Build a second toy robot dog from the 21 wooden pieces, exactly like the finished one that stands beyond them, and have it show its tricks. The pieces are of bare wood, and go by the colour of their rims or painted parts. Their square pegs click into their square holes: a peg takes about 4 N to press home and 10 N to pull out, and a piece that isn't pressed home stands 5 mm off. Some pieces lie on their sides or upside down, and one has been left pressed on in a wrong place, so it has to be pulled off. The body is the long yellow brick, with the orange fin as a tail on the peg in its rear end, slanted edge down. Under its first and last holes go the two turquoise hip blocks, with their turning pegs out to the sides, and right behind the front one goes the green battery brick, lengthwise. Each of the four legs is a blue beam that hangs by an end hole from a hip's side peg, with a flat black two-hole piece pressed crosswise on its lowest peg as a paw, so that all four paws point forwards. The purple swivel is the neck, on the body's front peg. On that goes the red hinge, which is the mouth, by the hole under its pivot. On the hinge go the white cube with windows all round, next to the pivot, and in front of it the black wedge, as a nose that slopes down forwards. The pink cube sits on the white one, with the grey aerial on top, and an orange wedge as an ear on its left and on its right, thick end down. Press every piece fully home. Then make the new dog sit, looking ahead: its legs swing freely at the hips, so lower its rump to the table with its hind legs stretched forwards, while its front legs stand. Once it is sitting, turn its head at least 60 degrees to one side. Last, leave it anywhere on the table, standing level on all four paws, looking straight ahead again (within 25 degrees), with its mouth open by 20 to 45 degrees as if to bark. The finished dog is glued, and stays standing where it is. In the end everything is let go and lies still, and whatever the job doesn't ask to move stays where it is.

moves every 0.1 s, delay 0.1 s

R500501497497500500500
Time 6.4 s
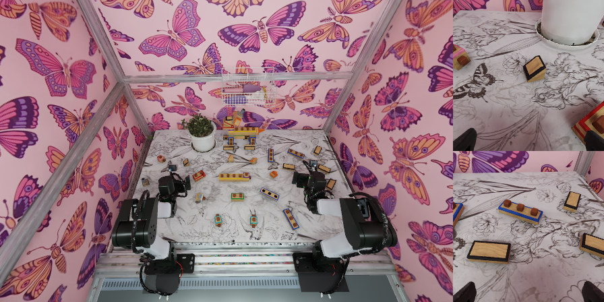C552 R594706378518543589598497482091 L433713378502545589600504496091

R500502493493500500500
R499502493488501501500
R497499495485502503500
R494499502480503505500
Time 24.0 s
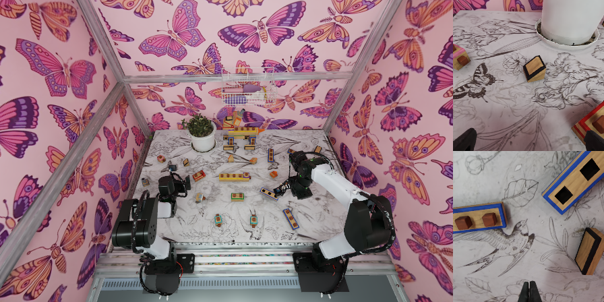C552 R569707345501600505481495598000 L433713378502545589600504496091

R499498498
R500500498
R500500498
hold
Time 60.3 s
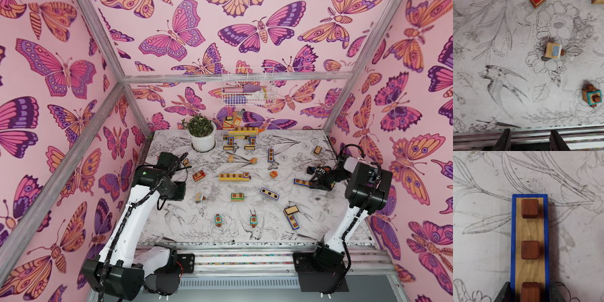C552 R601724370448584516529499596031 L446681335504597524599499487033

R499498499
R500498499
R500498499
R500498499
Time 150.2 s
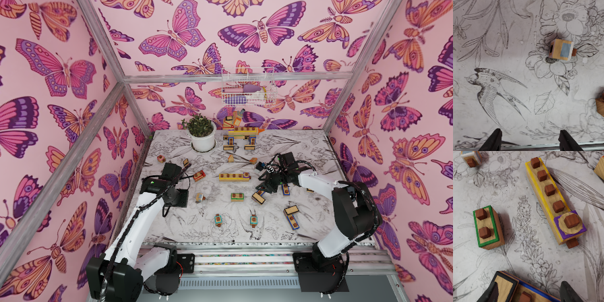C552 R530706365428567518534511594052 L445696335504597524599499487048

R480474533515475528500
R483478529513479524500
R487487521510485517500
R491495515507489512500
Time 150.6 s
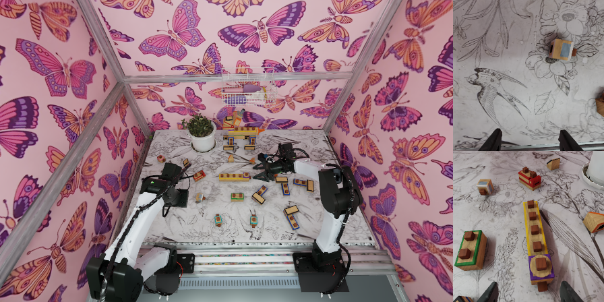C552 R527702376412547508512505599052 L445696335504597524599499487048

R495501506504493508500
R496503503502496505500
R497499502502497504500
R497497502502497504500
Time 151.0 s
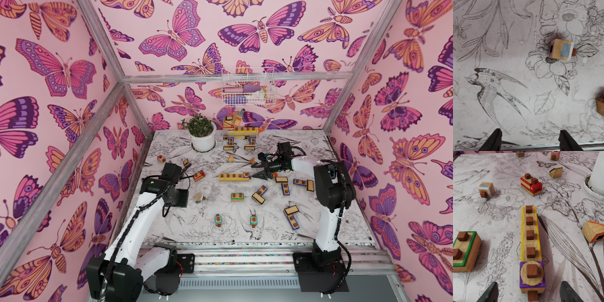C552 R526704379410543505507503600052 L445696335504597524599499487048

R498497501501497504500
R498497501501498504500
R498497501500498504500
R498497501500498504500
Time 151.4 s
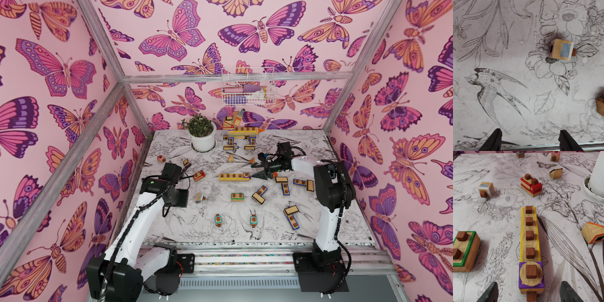C552 R525704379410543505506502600052 L445696335504597524599499487048

R498498501500498503500
R498497502
R499496503
R499496502
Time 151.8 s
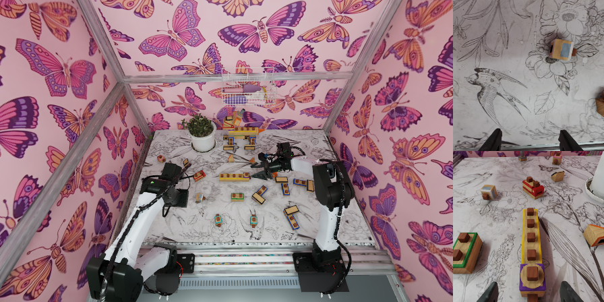C552 R525704379408540503505503600052 L445696335504597524599499487048

hold
hold
hold
R497506503501501500500
R493512506502501500500
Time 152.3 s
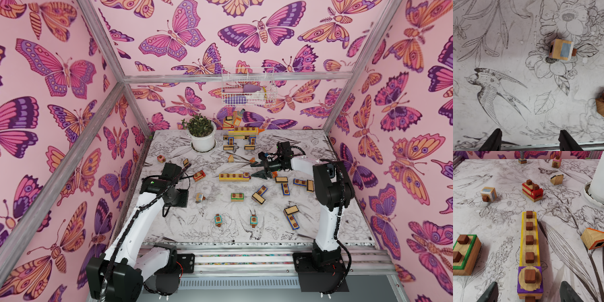C552 R525703379408539503504502600052 L445696335504597524599499487048

R488521506
R485529503
R484529499
R486528496498501498500
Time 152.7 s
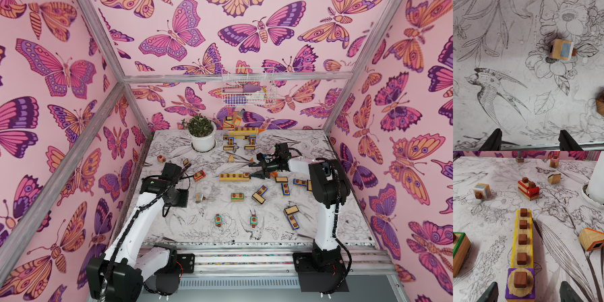C552 R522708381407538504504499600052 L445696335504597524599499487048

R491522496497501498500
R495518497497502497500
R498514496497502497500
R498512496497502497500
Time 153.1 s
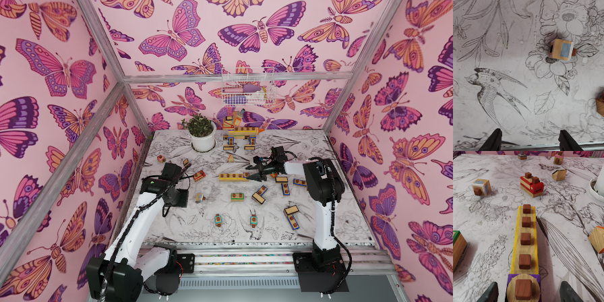C552 R519712381407537503503500600052 L445696335504597524599499487048

R499511496497502497500
R499512495497502497500
R499512495497502497500
R499512495497502496500
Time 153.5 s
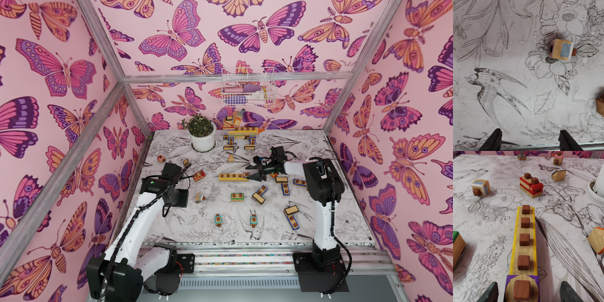C552 R519712381407537503503499600052 L445696335504597524599499487048

R499510497497502497500
R500506499
R501503500
hold
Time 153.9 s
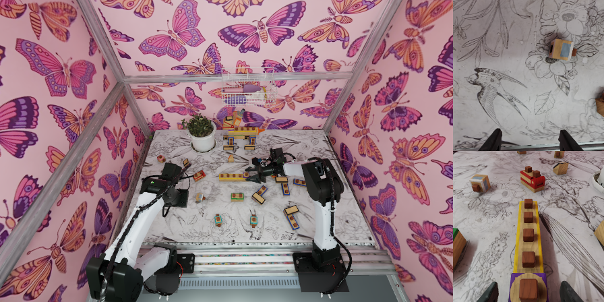C552 R519715380408539503504502600052 L445696335504597524599499487048

hold
hold
hold
R500499500500499500460
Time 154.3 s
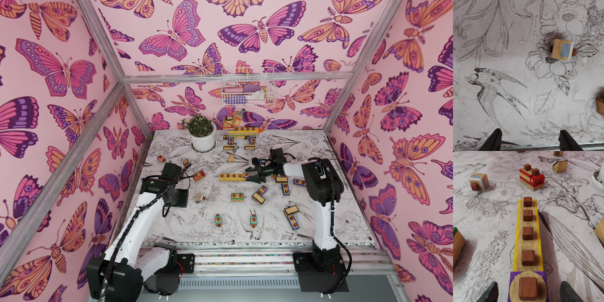C552 R519715380408540504505502600052 L445696335504597524599499487048

R500499500500499500460
R500499500500499500466
R500499500500499500470
R500499500500500500470
